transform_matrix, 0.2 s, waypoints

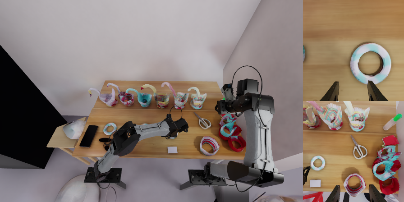R 282 -348 332, 51 1 -86, 4 -100 1, 45. L 263 -85 67, 42 0 -91, -1 -100 0, 45. Camera -120 24 881, 63 1 -78, 2 -100 1
right matrix: 0.860 0.039 0.508 0.282 0.037 -0.999 0.013 -0.348 0.508 0.008 -0.861 0.332; gripper: 0.045
left matrix: 0.909 -0.010 0.417 0.263 -0.010 -1.000 -0.001 -0.085 0.417 -0.003 -0.909 0.067; gripper: 0.045

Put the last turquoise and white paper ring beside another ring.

right matrix: 0.858 0.030 0.513 0.282 0.031 -0.999 0.007 -0.347 0.513 0.010 -0.858 0.331; gripper: 0.046
left matrix: 0.910 -0.008 0.415 0.275 -0.007 -1.000 -0.004 -0.083 0.415 0.000 -0.910 0.028; gripper: 0.046
